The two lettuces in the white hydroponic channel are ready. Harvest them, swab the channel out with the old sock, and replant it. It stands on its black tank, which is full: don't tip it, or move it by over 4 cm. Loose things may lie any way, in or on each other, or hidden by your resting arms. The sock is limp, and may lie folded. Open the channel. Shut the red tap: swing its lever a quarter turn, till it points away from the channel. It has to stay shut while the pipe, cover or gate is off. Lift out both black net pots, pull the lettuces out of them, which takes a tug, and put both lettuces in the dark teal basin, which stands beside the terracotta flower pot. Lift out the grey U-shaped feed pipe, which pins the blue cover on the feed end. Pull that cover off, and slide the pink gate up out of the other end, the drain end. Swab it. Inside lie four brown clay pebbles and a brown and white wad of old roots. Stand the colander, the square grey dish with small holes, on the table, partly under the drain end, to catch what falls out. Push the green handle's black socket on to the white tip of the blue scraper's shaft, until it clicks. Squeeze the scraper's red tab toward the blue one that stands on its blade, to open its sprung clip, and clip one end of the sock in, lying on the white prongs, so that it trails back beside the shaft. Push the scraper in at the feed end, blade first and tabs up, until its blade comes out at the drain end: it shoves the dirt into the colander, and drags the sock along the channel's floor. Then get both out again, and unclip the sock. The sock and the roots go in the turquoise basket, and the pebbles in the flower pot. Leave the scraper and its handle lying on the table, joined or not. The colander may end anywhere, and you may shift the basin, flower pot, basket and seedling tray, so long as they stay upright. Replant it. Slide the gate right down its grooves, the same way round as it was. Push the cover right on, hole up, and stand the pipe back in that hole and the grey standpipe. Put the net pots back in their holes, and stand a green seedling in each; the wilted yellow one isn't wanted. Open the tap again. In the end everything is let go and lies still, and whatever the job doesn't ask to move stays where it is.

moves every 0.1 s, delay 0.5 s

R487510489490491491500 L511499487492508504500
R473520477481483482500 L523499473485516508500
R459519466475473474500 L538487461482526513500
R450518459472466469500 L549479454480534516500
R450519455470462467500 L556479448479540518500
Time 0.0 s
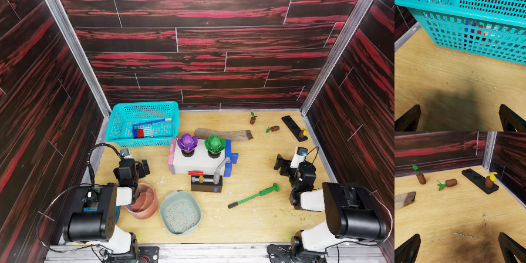C551 R596699376515532594598507481095 L415709373475553581595496531096

R452522453468460466500 L558480446478543519500
R457520454468458466460 L560478447479546520460
R461516454469456466460 L561477447480548521460
R468513453469455467460 L561477448483551521460
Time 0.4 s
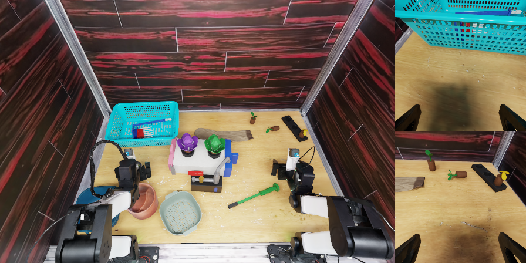C551 R588699371507540591599490497095 L422703367483556581598505518096

R472511451470454468474 L560475450486553521460
R478509452470453471482 L559473458491554520460
R482510452470451472495 L560470465494555519472
R487512453468451475500 L558472485497552518488
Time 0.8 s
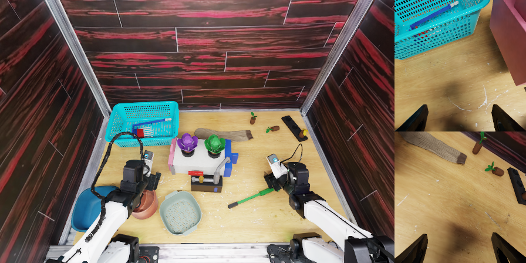C551 R571700359488563576581462544056 L445690353510567574591523467056

R490511453468449477500 L557472502500550517500
R493512457469450481500 L548482521502540514500
R494512460469450485500 L541488531503532510500
R495512469473459489500 L525500525501520506500
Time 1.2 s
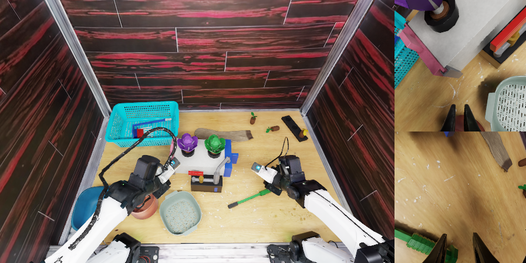C551 R563699351482584552541458581030 L466679342532577555554533423000

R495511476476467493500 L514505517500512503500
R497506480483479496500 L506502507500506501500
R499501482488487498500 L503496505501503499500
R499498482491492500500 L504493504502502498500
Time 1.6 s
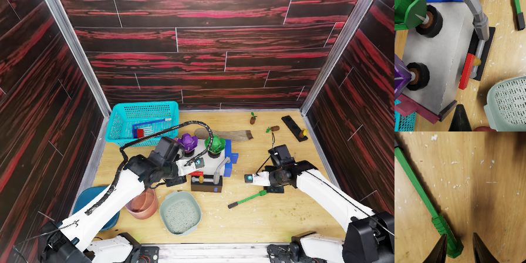C551 R560702344485597520492479597030 L483674348539583539513537408000

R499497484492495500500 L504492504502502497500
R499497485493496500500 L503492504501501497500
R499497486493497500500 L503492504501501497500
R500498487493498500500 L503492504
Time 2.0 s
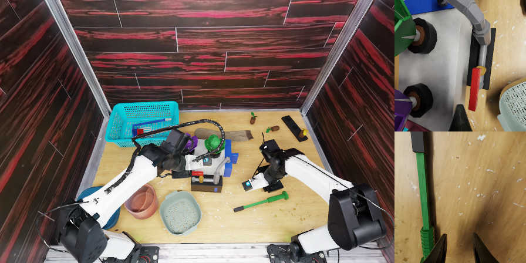C551 R559706342489599502467494594030 L486677351538586535503536407000

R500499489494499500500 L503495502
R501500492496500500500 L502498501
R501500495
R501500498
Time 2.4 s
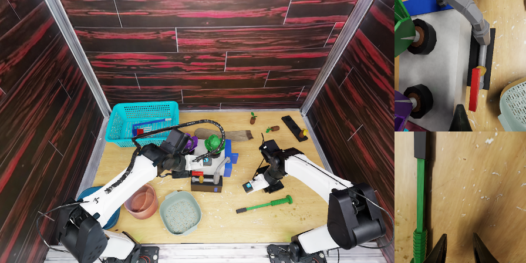C551 R558706341488599500464496593030 L486676352539585535503537407000

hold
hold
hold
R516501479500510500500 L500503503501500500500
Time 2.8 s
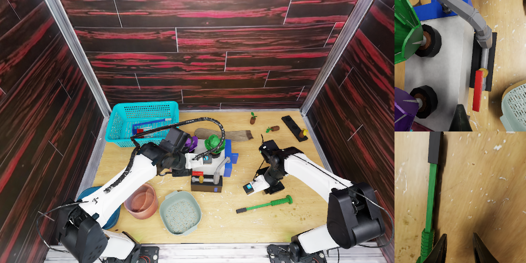C551 R558705338488599495463500593030 L487675352541584535503537407000

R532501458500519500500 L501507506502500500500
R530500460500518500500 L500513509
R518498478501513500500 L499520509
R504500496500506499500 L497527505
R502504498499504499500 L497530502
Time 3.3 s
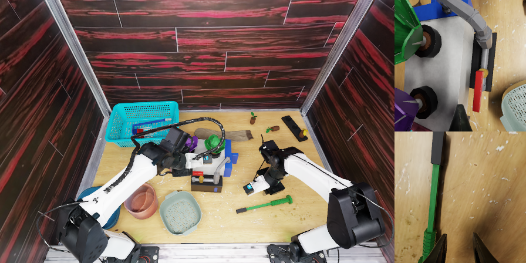C551 R559705338488599495463501593030 L487675352541584535503537407000

R502504498499503499500 L497528498
R502504498 L497525497498500501500
R502503498 L495519491
R501503499 L493514485497500502500
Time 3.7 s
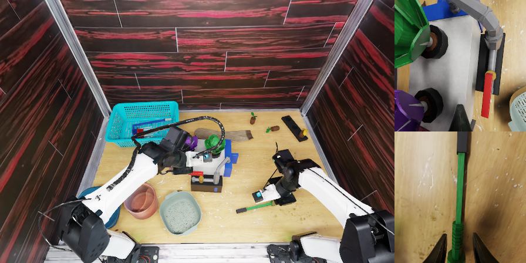C551 R566704328487599498476499597030 L487677356542583537503540408000

L492511478497499502500
L490511470497499502500
R501500502 L492510465496498503500
R501500502 L496508465497497502500
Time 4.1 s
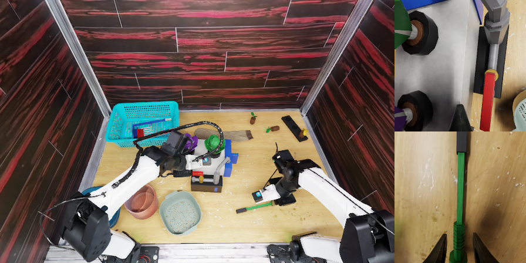C551 R566705327487599497478501598030 L486684356541584537503539408000

L503507468497497502500
L506511467496497503500
L511512470495498503500
L513514470494499503500
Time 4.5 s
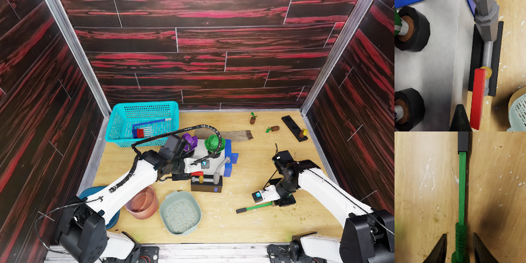C551 R566705327487599496479501598030 L485684353541583537503539408000

L513517472493500503500
L513518473493501503500
L508518477492502503500
L502519481492501504500
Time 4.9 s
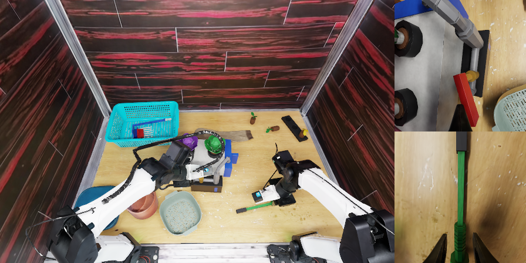C551 R566705327488599497479500598030 L489682346542581540505542410000

L496519486493500505500
L493517488494499505500
L492515490495499505500
L492515490495498505500
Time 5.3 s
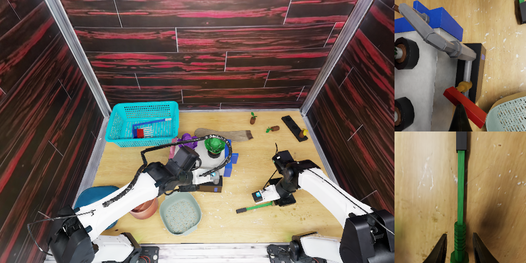C551 R567705327488599497479500598030 L495681342543581540504543410000

L492515491495499505500
L492513493496499504500
L492511496497498504500
L493508497498499503500
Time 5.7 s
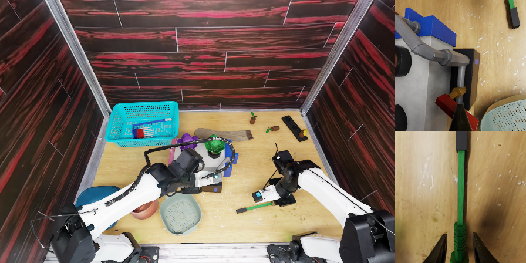C551 R567705327488599497479500598030 L496683341544582538503541409000

L495504499
L498501501
L500498503
L502496504
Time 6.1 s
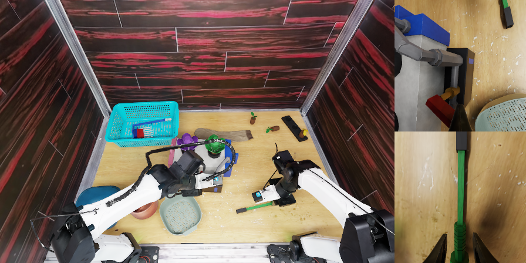C551 R567705327488599497479500598030 L495685338543584535502537407000

L504493505503500497500
L505492505503500497500
L505492505503500497500
L505492505503500497500
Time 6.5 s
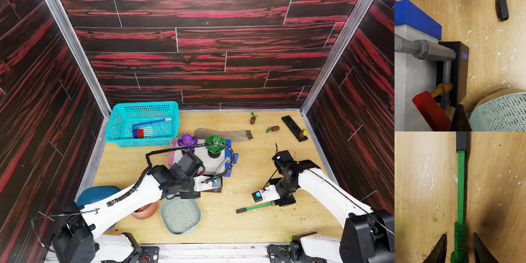C551 R567705327488599497479500598030 L493687337539586532501535406000

L505493504503500497500
L505493504503500497500
L505493504503500497500
L505493504503500497500
L505493504503500497500
L505493504503500497500
L504493504502500497500
L503495503
L501498501
L497502496
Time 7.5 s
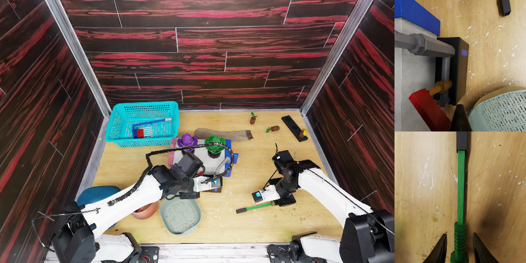C551 R567705327488599497479500598030 L493688337538587533502535406000

L495503495497501503500
L495504495497501503500
R497511505502501501500 L492501492497501504500
R495522510504501501500 L489499489496501504500
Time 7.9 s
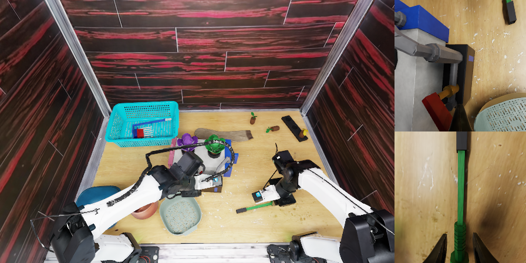C551 R567705327488599497479500598030 L495685339542583537504539408000

R494531507503501501500 L488492490497502503500
R494534502 L488487493498502502500
R495526500501501501500 L490486502499503501500
R497520498500501500500 L491487508499503501500
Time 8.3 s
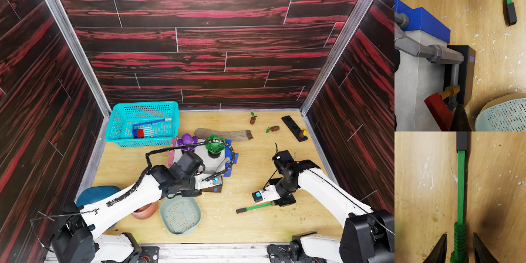C551 R566705328488599497479500598030 L495685339541583536503538408000

R497511500 L492493514498503501500
R498506499 L493498517498503501500
R499503499 L494505517497502502500
R499503498 L494508515496502502500
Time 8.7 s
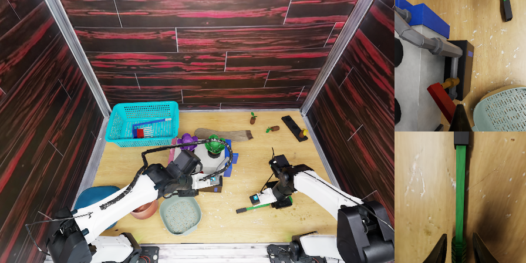C551 R566715327488599497478501598030 L491681338540584536503538408000

R499503498 L498508507496502502500
R499503497 L501507501497503501500
R500503497499501500470 L504513498498503500500
R500502498499501500470 L506519500499503499500
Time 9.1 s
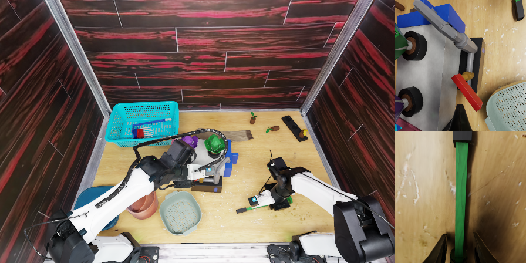C551 R565717328488599497478500598030 L488676344541583539505540409000

R500501500500501500484 L504528498497502500500
R500501499499501500485 L501536495496502502500
R500501499499500500489 L501529495496502502500
R500500499499500500492 L502522496496502501500
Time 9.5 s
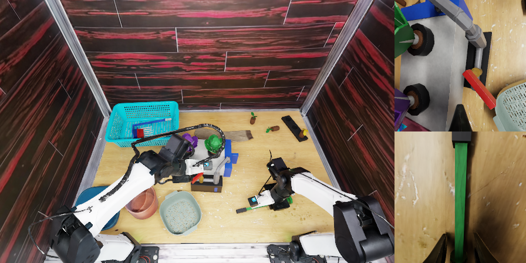C551 R565718327488599497479500598023 L487676348540583538505540408000

R500500499499500500492 L504514494497501501500
R500500499499500500492 L504513490497500501500
R502492496498502500492 L507513485497500501500
R504485493496504499492 L510512482497499501500
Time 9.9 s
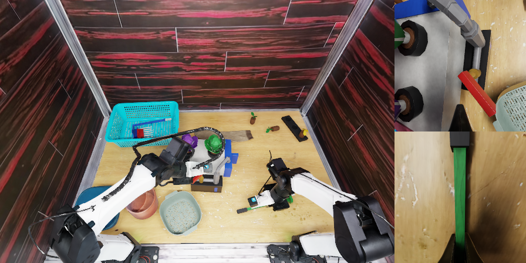C551 R565718328488599498479500598009 L487681348540584538504540408000

R511479498497514499492 L513510482
R517473506500522500492 L514508483
R529476516503535500492 L515511482497500500500
R538481520503544499492 L515513482495502500500
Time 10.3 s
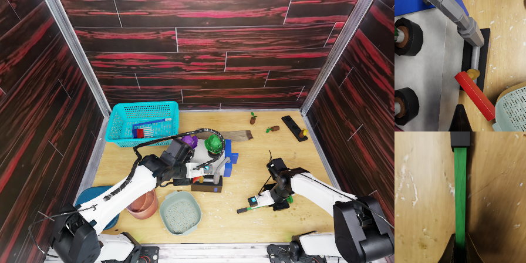C551 R565718327488599497479500598009 L487682347540584538504539408000

R545488519502551499492 L511514484494502501500
R548490519502553499492 L506515488494502501500
R552491520503554498492 L502515492495500502500
R555492522503555498492 L501514493495500502500
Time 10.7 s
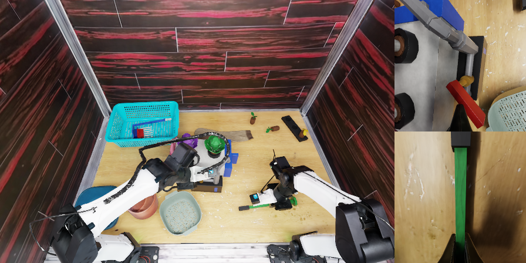C551 R570714328488599497498503600009 L491681344539583540505542409000

R559493523503555498492 L501514493495500502500
R562493523504555497492 L501514493495501502500
R565492522504554497492 L501513493496501502500
R566492521504552497492 L499511494497501502500
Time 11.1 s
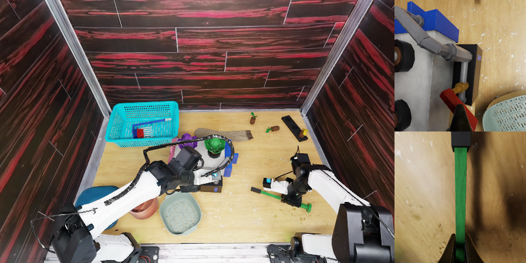C551 R584712331488599502551504586009 L494681342541583539504541409000

R561491519504544497492 L498508496
R555492516504536496492 L498505499
R536492512504522496492 L498503500
R521492509503512497492 L498502500
